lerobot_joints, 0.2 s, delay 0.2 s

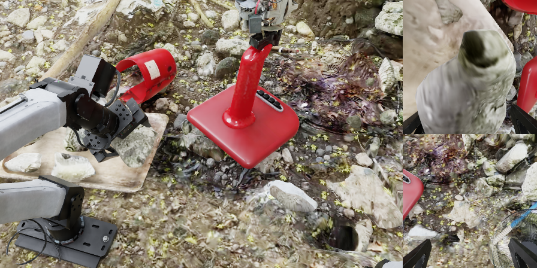R joints -12 76 97 -83 -7 -12, 278 -343 293, 48 2 -88, 1 -100 -1, 95. L joints -6 54 31 -41 14 -59, 215 239 70, 39 -27 -88, 66 -58 48, 95. Camera -262 -64 779, 59 17 -79, 28 -96 0
{"right_j1.pos": -12.2, "right_j2.pos": 76.3, "right_j3.pos": 97.2, "right_j4.pos": -83.1, "right_j5.pos": -6.6, "right_j6.pos": -11.8, "right_grip.pos": 100, "left_j1.pos": -5.8, "left_j2.pos": 54.3, "left_j3.pos": 31.2, "left_j4.pos": -41.1, "left_j5.pos": 13.6, "left_j6.pos": -59.0, "left_grip.pos": 100}

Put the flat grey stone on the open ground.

{"right_j1.pos": -12.2, "right_j2.pos": 76.3, "right_j3.pos": 97.2, "right_j4.pos": -83.0, "right_j5.pos": -6.6, "right_j6.pos": -11.8, "right_grip.pos": 100, "left_j1.pos": -6.3, "left_j2.pos": 54.7, "left_j3.pos": 30.6, "left_j4.pos": -39.7, "left_j5.pos": 12.6, "left_j6.pos": -59.9, "left_grip.pos": 100}
